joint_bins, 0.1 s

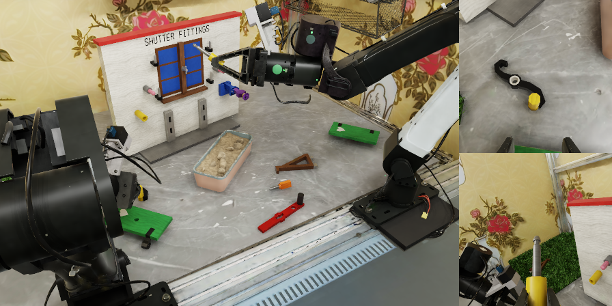R joints 40 69 31 43 -18 17, 256 -9 294, 50 86 9, 85 -47 -26, 14. L joints -6 59 17 -6 28 25, 246 207 67, 55 -52 -66, -66 -75 4, 38. Camera -355 291 545, 73 -39 -56, -47 -88 0

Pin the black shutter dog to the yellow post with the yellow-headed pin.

128 128 128 128 128 128 0 128 129 128 129 128 128 106
